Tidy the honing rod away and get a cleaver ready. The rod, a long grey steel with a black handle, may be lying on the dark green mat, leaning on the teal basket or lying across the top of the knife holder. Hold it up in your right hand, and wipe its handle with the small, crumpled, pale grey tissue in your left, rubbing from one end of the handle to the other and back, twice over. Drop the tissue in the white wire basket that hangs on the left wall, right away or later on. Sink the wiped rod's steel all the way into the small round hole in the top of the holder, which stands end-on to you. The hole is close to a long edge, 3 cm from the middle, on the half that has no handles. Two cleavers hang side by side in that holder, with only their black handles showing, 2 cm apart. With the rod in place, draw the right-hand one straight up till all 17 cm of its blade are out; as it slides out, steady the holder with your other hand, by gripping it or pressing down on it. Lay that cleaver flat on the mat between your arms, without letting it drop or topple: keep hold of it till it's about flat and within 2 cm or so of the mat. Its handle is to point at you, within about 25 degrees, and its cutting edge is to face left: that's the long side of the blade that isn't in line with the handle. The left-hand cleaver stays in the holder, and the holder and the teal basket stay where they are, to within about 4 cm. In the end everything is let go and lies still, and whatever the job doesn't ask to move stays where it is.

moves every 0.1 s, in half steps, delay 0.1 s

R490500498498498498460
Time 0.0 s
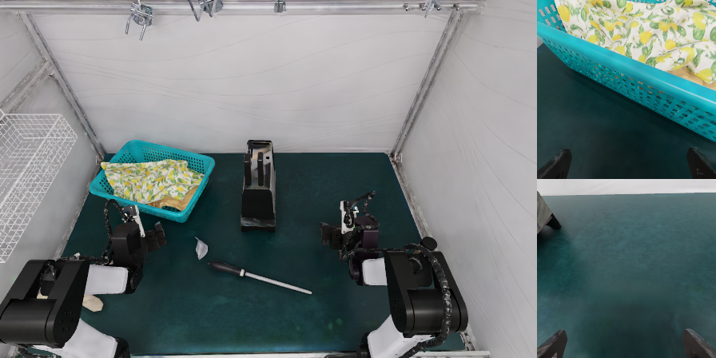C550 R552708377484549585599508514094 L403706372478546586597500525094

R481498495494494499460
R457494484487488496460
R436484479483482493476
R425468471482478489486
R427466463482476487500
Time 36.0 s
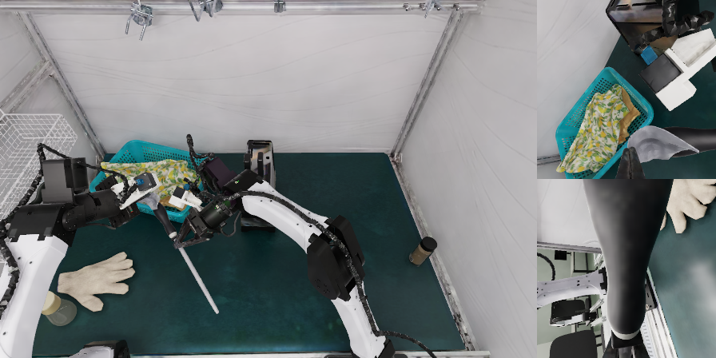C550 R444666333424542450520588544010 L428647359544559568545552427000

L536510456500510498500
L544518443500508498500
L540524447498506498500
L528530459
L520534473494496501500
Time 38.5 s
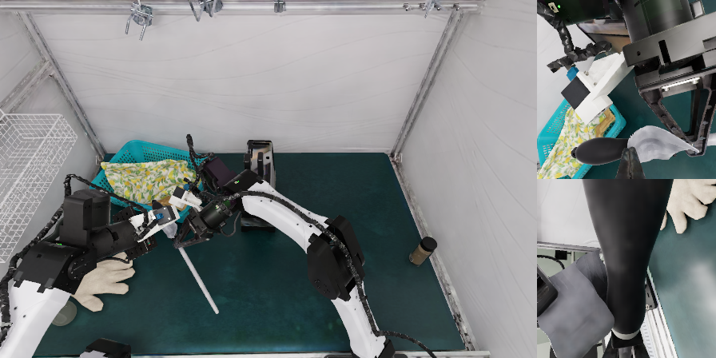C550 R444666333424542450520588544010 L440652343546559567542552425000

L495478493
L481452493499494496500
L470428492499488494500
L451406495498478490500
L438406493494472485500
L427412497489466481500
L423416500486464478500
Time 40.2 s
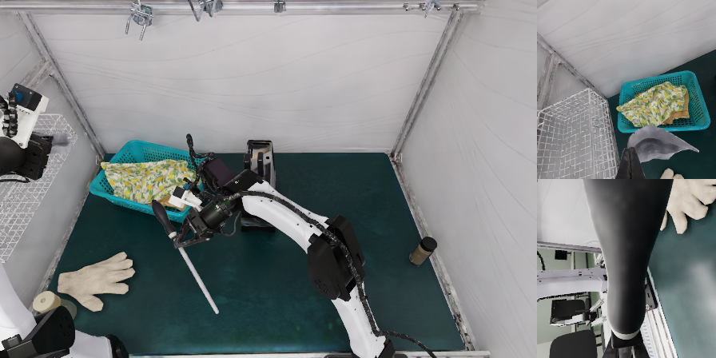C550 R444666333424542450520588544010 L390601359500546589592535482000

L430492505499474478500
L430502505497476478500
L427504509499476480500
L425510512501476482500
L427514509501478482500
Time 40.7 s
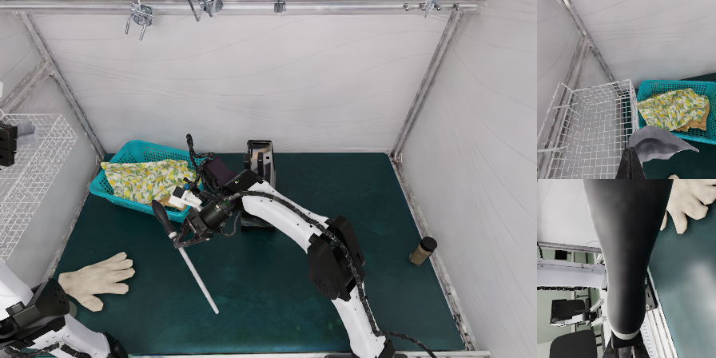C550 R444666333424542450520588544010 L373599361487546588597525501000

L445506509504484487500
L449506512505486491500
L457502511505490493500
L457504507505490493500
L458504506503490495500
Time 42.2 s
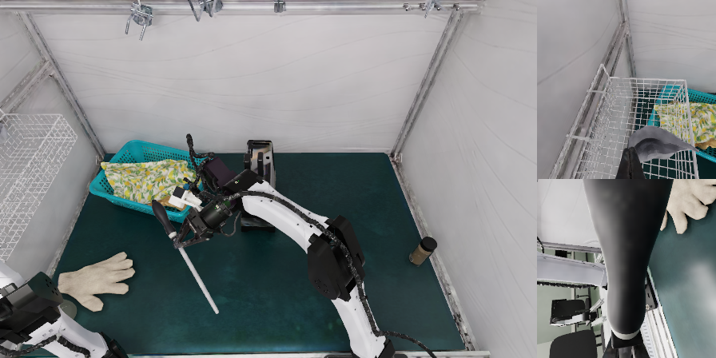C550 R444666333424542450520588544010 L356602363476543587597516519000

L492504499500500500540
L492504499500500500536
L494504499498500498513
L500500498500502500507
L502498500
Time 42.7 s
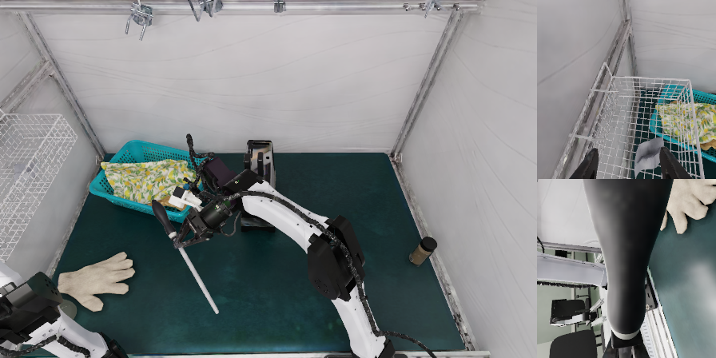C550 R444666333424542450520588544010 L355602363475543587597515520050

L504502499
L504502499
hold
hold
hold
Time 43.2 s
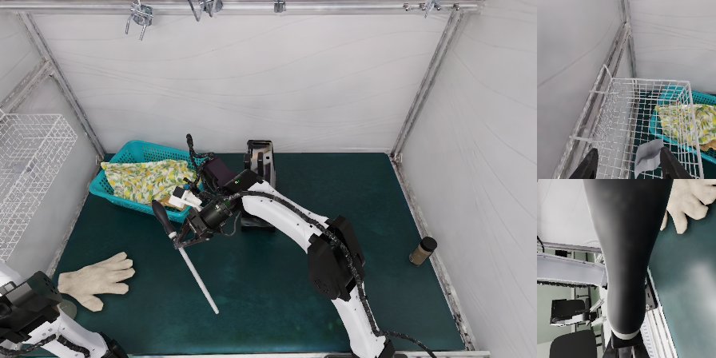C550 R444665333424542450520588544010 L355602363476543587597515519050

hold
hold
hold
hold
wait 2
R507492507504502501491 L509498509502500500540
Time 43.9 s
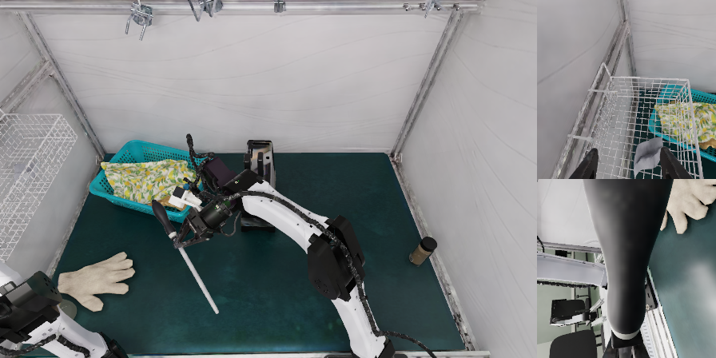C550 R444665333424542450520588544010 L355602363476544587597515519050

R514484514507504505491 L519498519504502497540
R529466530513508508491 L540500536505506495523
R541452540518510513491 L558498550509508495500
R541458544518512511491 L553490542512506496500
R544464548518512509491 L556480536517502495500
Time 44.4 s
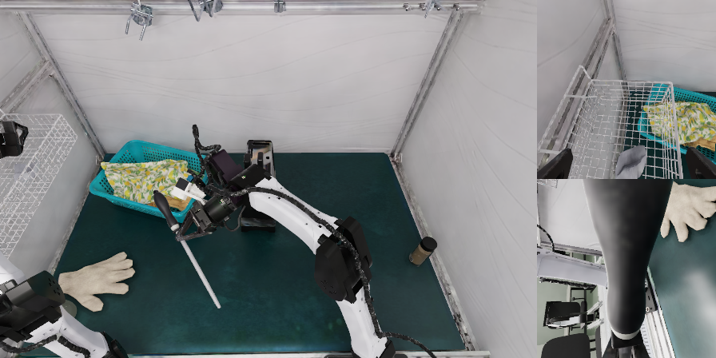C550 R449656337419540457515585550010 L364607371485546588599510511092

R543472546517512507491 L558470536520502497500
R546474552519514507491 L569472540521502495500
R539480543515512506491 L554470534520502497500
R540476548517514505491 L553476528519500493500
R537476553519514505491 L557476528521500493500
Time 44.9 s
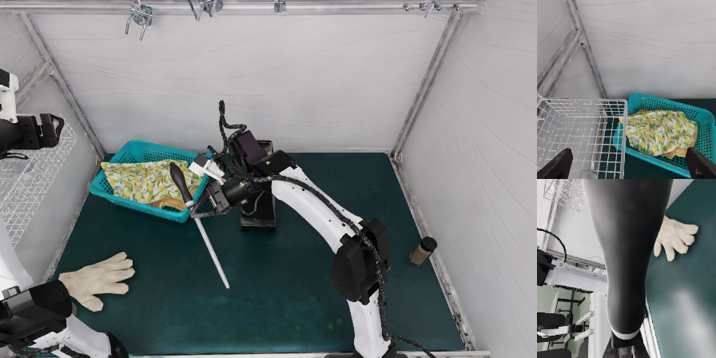C550 R456647345413538467512580559010 L377607379493541591600505505092

R538474561523516507491 L569478530521502491500
R533478558521516505491 L560474523519502493500
R534468562523516505491 L558470519521502491500
R534460566525518504491 L561476517521502489500
R538458575529520504491 L575480517520504487500
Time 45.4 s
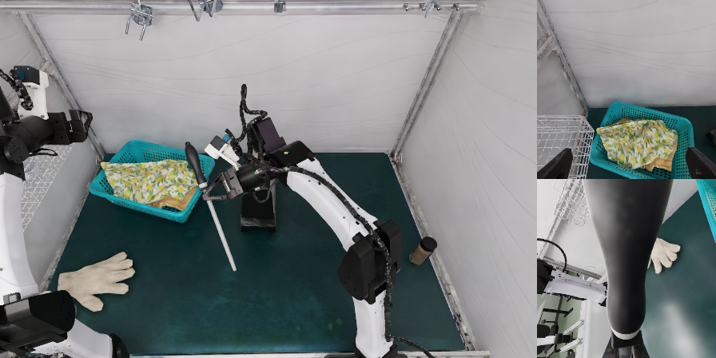C550 R463639354409535478511573568010 L391608384501537593600499499092

R533482568520520501491 L563474513521502489500
R537490569518522497491 L557474514520502487500
R537488571518522497491 L559478515522502484500
R545474580524524498491 L569484518522506483500
R537484571520522497491 L557482514520504487500
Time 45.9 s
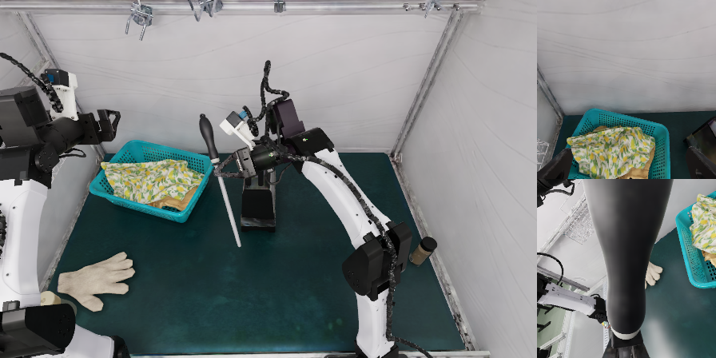C550 R469630363406532490514564576010 L405611388510532594599491492092

R540496573516524496491 L550482521522506484500
R542506574513524494491 L549486527521508481500
R549496581517528495491 L558494534521510479500
R542496573516524496491 L551488529519510481500
R544498574516526496491 L552498533519512479500
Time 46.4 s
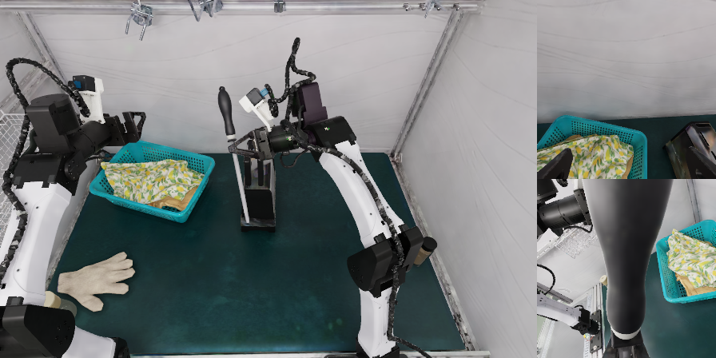C550 R479620372404529506521551583010 L418615393521526594597482483092

R548492576517526495491 L553512540519516477500
R555486581519528495491 L562532549516520475500
R548490574517526495491 L553524542513518480500
R546506578513526494491 L554522536515518477500
R545520584511526492491 L559518527517520477500
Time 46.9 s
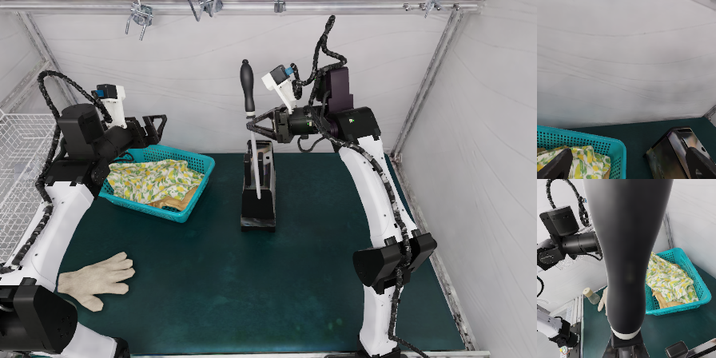C550 R489610379405525519528538588010 L426623400533519592592471473092

R554510589515528494491 L569528526516524475500
R545514582511526494491 L556520522513520480500
R536524590512524496491 L557524514513522478500
R525532597514522498491 L559524505515524477500
R523532610520522499491 L571536501514528476500
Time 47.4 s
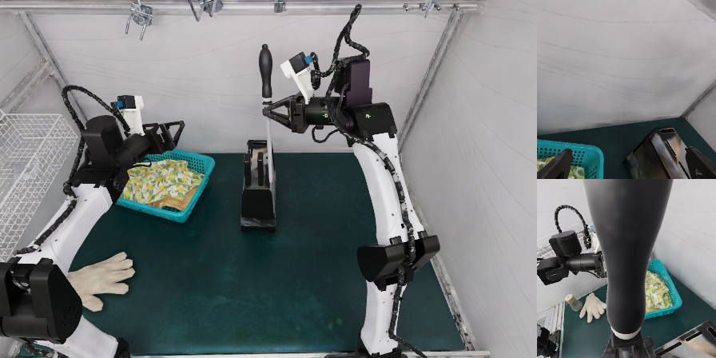C550 R496604385407521530535527590010 L437632404547511588583461461092

R518538601514520498491 L559528501511522480500
R511552612516520500491 L558528493509522480500
R504564617516518500491 L558524485511524478500
R497570624520518501491 L566534480511528478500
R501558609516518502491 L554530484509522482500
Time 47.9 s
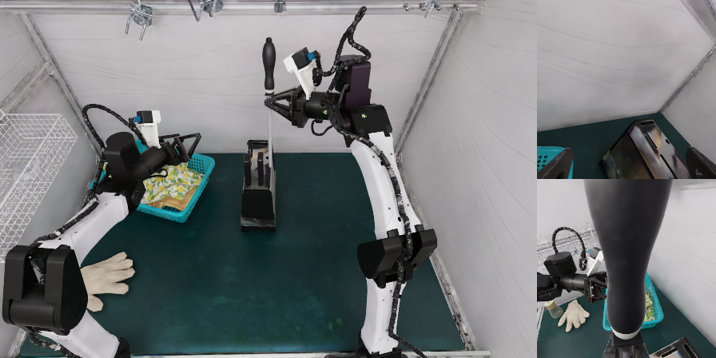C550 R497606394407514534536515592010 L448642403560504580571452448092

R499558601518516501491 L557532487507524481500
R500556595519516503491 L561524487509526478500
R500558591519516503491 L565528486507528479500
R501558583510516502491 L550522486505522483500
R503554574506516501491 L541514490504520485500
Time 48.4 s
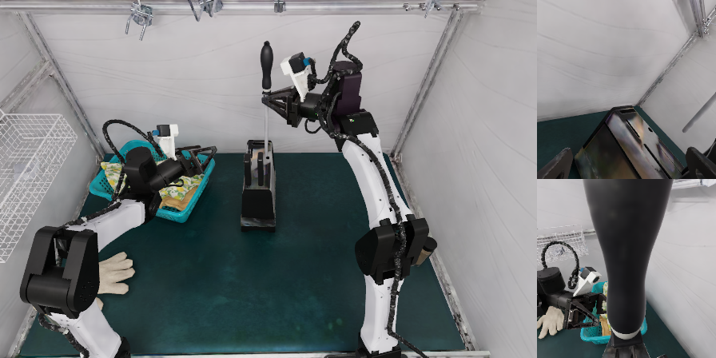C550 R495610402407508536536504593010 L459652402572499569557445439092

R504548568504516501491 L536504495506516485500
R506550564500516502491 L536508498504516487500
R506554564498516500491 L536508500504516489500
R505558562494516501491 L530498499504512489500
R507556560494516501491 L524484498509510491500
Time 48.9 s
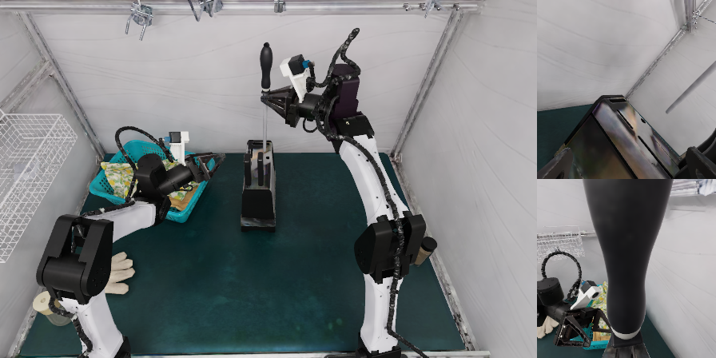C550 R495610404407504536536499593010 L464658403578496562548441436092

R507556558492516499491 L522480499509508491500
R509552555490516500491 L523482503509508493500
R508548553490516500491 L523488505507508493500
R508548553490516500491 L523494505505508493500
R506546550490514500491 L516492502505504493500
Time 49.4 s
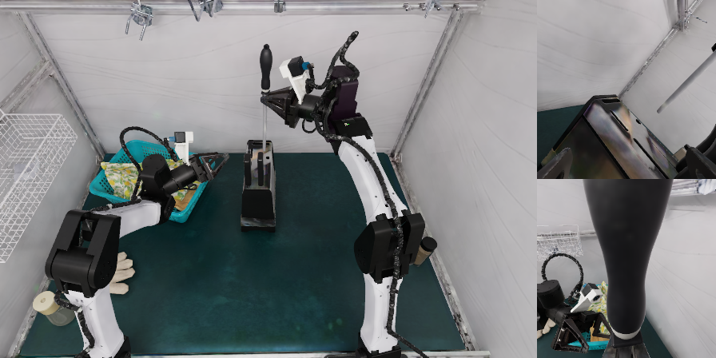C550 R495613406407504537537498593010 L467658403581493559543440433092

R506538540492512499491 L512488498505502495500
R506520523494508501491 L508484499505502495500
R505500507 L508484499505500495500
R504486497 L508484499505500495500
R503486493 L506486499506500497500
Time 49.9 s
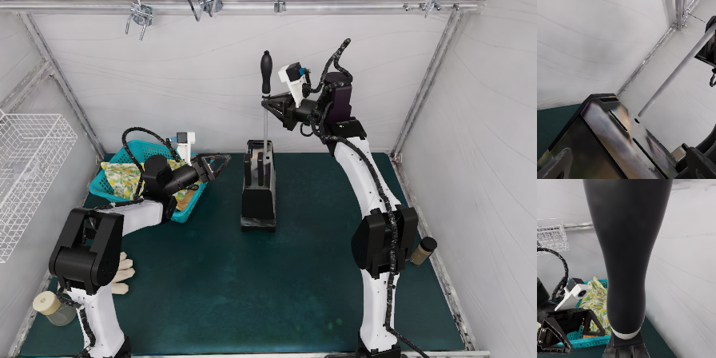C550 R495619412410507542543503590010 L468659403581492558542440432092

R501488494 L506488499
R501490492 L504492501
R501492492 L502496502
R501492494
R501492494
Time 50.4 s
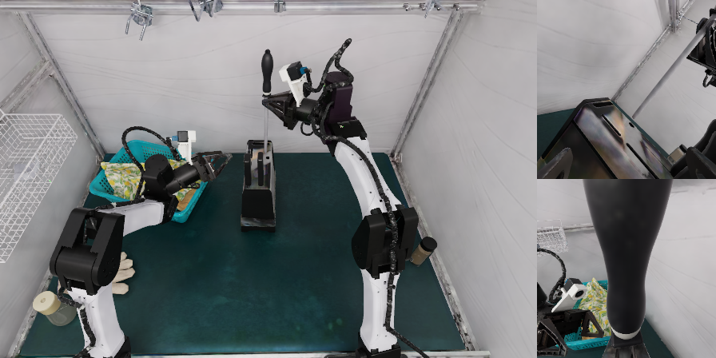C550 R495619412410506543543502590010 L469657403582489557541441430092

R499492494
R499492494
R499494494
R499494494
R499494494
R499494494
R499494494
R499494494
R499494496
R499494496
R503494493
R505496491
R507498491
R509500493502502500491
R512502496
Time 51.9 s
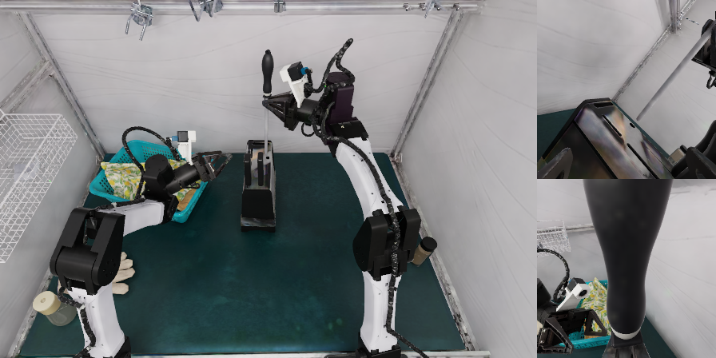C550 R496618410409506542542503591010 L469657403582489557541441430092

R512504498
R510500500
R507500503
R503498504
R503500504
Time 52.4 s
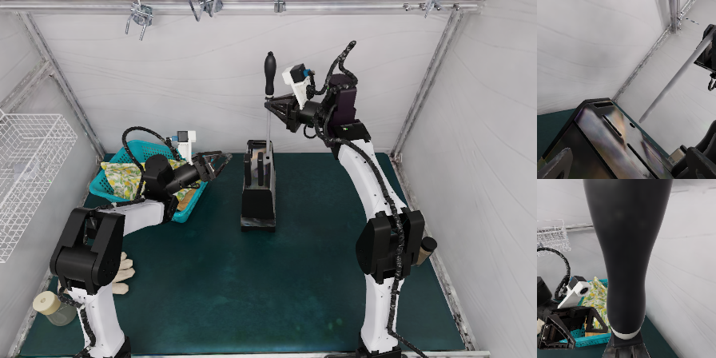C550 R497618409410506543543503590010 L469657403582489557541441430092

R503500504
R503500504
hold
hold
hold
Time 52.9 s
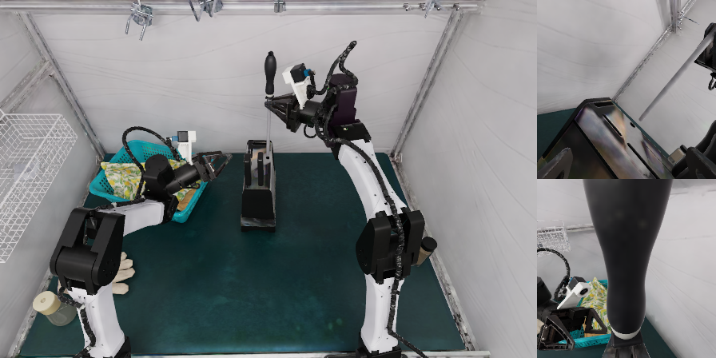C550 R497618409410506543543502590010 L469657403582490557541441431092

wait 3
R498506502
R498508502
R498516502
R498520502
R498520502
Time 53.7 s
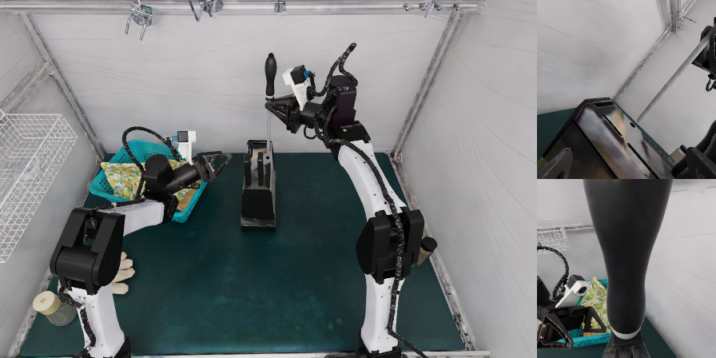C550 R497621410410506543543503590010 L469657403582490557541441431092

R498516500
R498514498 L501496496500498500500
R499514496 L503492491498496500500
R497520496 L507478477496486503500
R497524496 L508462458495480505500
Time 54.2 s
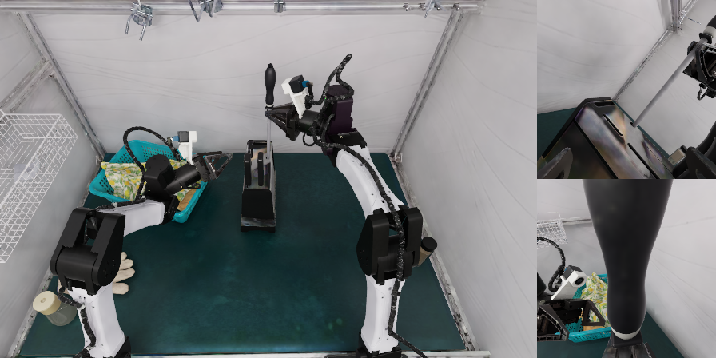C550 R497628410410507543543504590010 L470658403581491559542439433092

R497532496 L502446433495470507500
R497536496 L492432420500464510500
R497524494 L482450436500466510500
R495528495 L477478441494462515500
R495534495506498499491 L477508441487456520500
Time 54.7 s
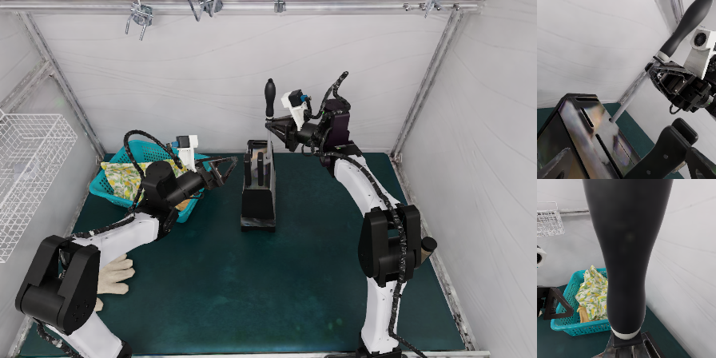C550 R497636410410507543543503590010 L472648390572495569554441440092

R495550495 L491528443482454527500
R495564497 L507524450486452530500
R496574499 L522528470489452536500
R496576501 L534538483490450540500
R496576501 L536528484495450543500
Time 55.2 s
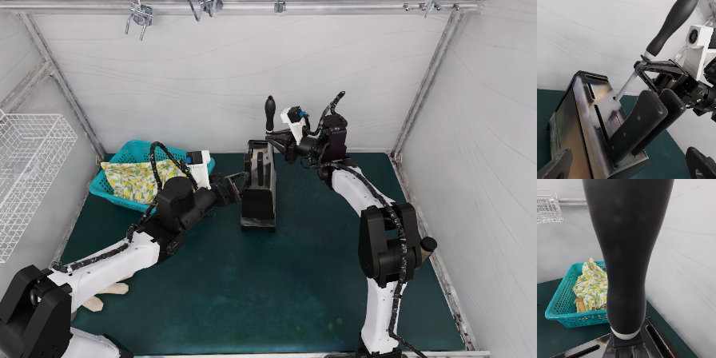C550 R498648409410506543543500590010 L481653377553515583577450460092

R494578503 L532516487500452542500
R493568505494496501491 L507512495501460532500
R493568507490496502491 L494516499503462534500
R493574509486496500491 L494516499505464536500
R493570509486498500491 L494510499504470528500
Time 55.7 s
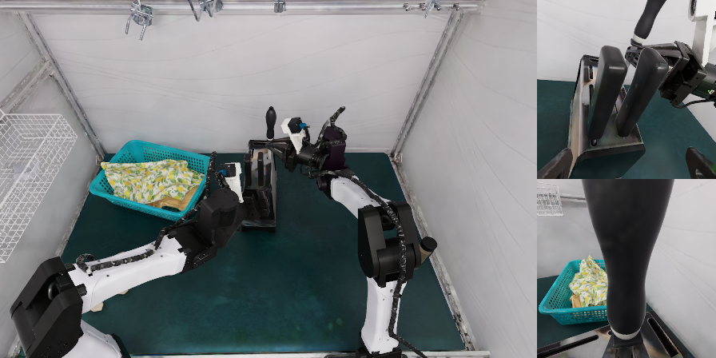C550 R498653408410503544543495590010 L489657374531524592593471476092

R493566509486498500491 L497514496504474528500
R493560507486498500491 L488514504506474527500
R491560509484496498491 L489514506506474527500
R491560509482496499491 L489510506505480519500
R491560509482498499491 L488506504505484517500
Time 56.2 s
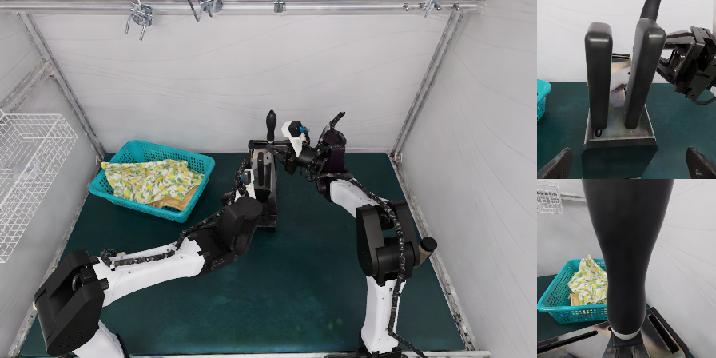C550 R498655408410502544543494590010 L491662372516526595598488487092

R491556509482498499491 L486500504504484516500
R493554509484498498491 L490502503504484516500
R493554509484498498491 L494506501504486516500
R493550509484498498491 L494508501502488516500
R497532505488500500491 L492504501502488514500
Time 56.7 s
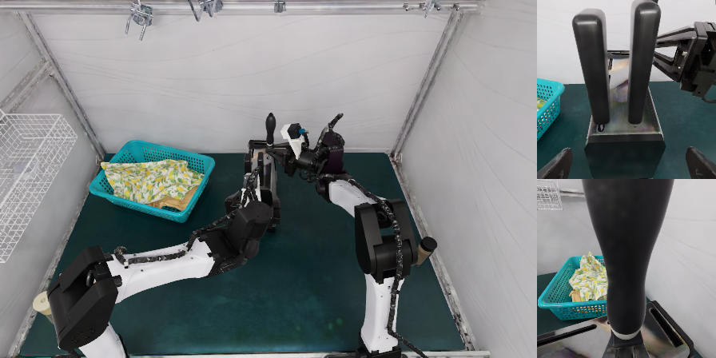C550 R497660409410505543543498590010 L491665373508526596600498493092

R498512500494500501491 L492498501503490508500
R500496500 L492494501503492506500
R500494500 L490494502503494504500
R500494500 L492494501
R500494500 L494494501
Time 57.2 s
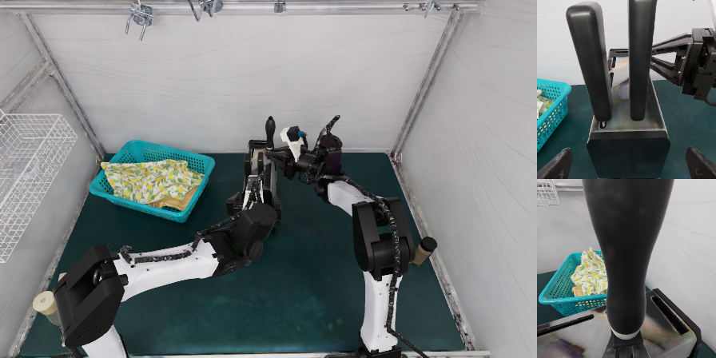C550 R497662409410506543543502590010 L491665373504525597600502495092

R500494500 L494494501
R500494500 L496494501
R500494500 L498496500
R500494500
R500494500
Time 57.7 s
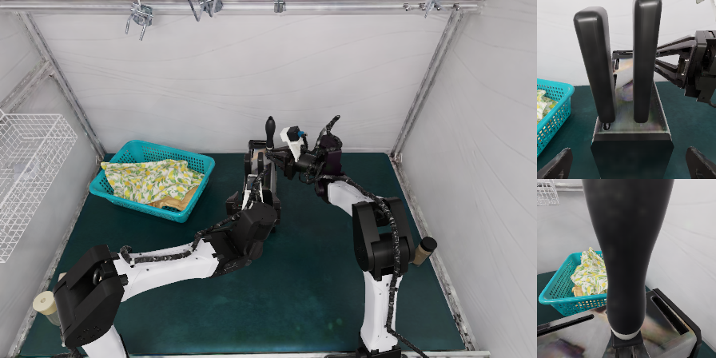C550 R497662409410506543543502590010 L490664373503524597600502497092

R500494500
R500494500
R500494500
R500496500
hold
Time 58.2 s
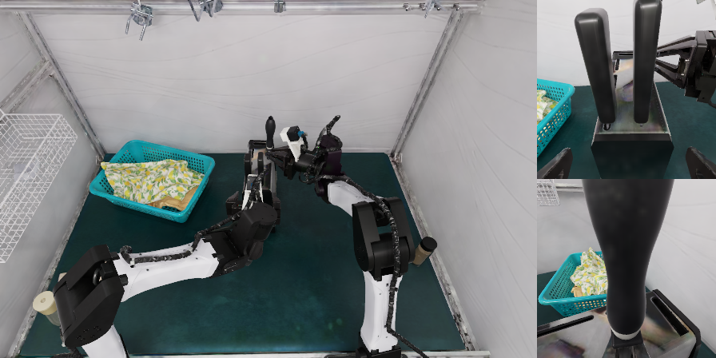C550 R497662409410506543543501590010 L490664373503524597600502497092

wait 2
R502498500500500500514 L501500504
R502498500500500500507 L501500508
R506498497 L503500520
R507500495 L503504530
R521492489 L504510536
R531486481 L500514540
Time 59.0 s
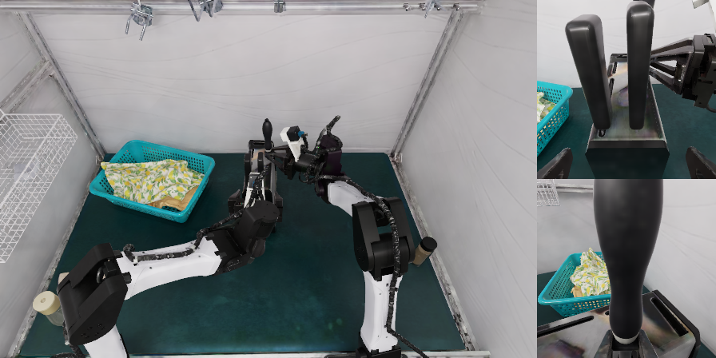C550 R498663409410506542543502590019 L491664375502524597600502497092

R543474461500488502500 L502520536
R548460442503480504500 L506522527
R538458417503468506530 L509520519501506496500
R520458406503460506530 L508516513501504494500
R502466407501458506516 L504514512501504494500
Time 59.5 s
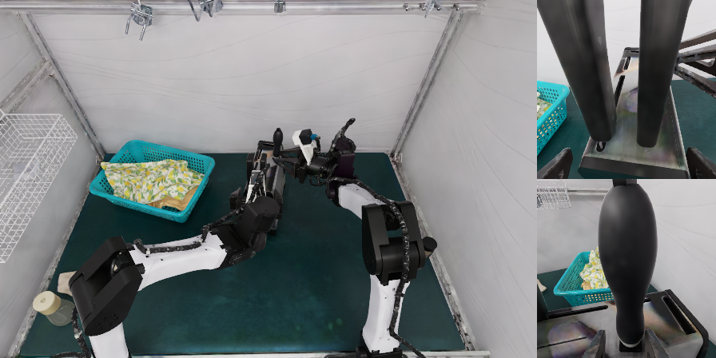C550 R506658401406503535535501594048 L492668380502525597600504497092

R492488420494462503500 L501514508
R490508433488468502500 L501514508
R491512445486472500500 L499514506
R495508454488478500500 L497516507
R496504460490482500500 L497516505
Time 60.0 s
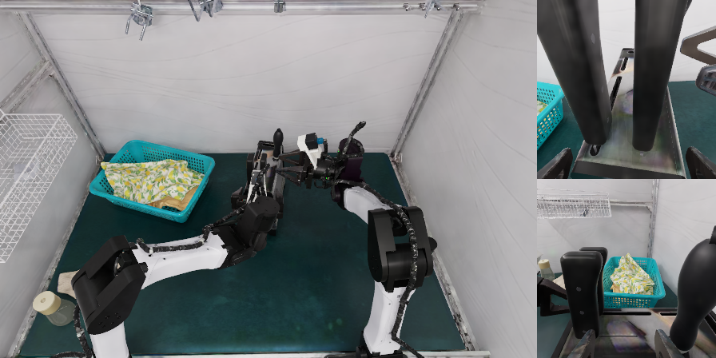C550 R505655391402501518518499598048 L493669380503525597600502497092

R496506464490486500500 L497516505
R495506468488486500500 L497518505
R495506470488486500500 L497518505
R495506470486486500500 L496518503
R496506474486490500500 L498512500
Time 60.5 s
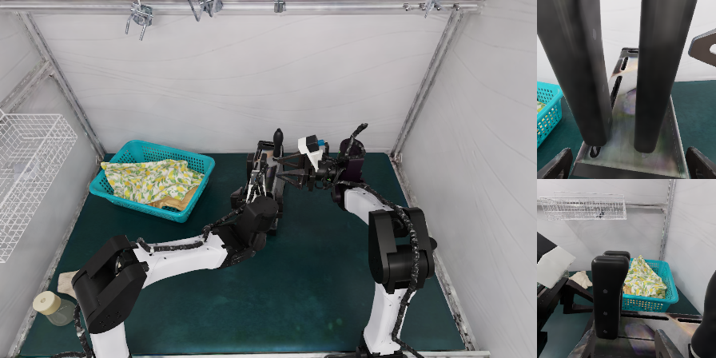C550 R504654386400500509509498600048 L492670381503525597600502496092

R495508481486494498500 L500504500
R496508486488496498500
R496508488488496498500
R497512490486498498500
R497514492486498498500
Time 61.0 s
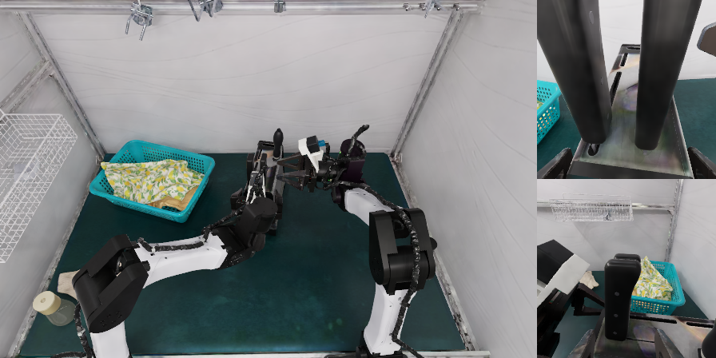C550 R504653384400500506506499600048 L492671381504525597600501495092

R497512494488498498500
R497512496490498500500 L498500500500498502495
R498510498492500499500 L500500500500498502495
R500506498 L498500500500498502490
L500500500500498502490
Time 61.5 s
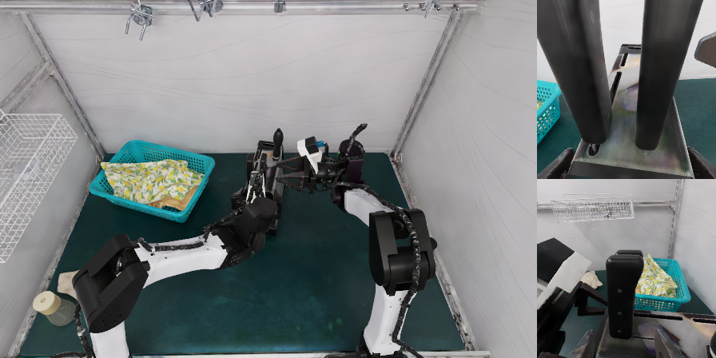C550 R504655383400501505505504600048 L492671381505525597600501495085

L498500500500498502490
L498500500500498502495
L498500498500498502495
L498500500500498502495
L498500500500498502505
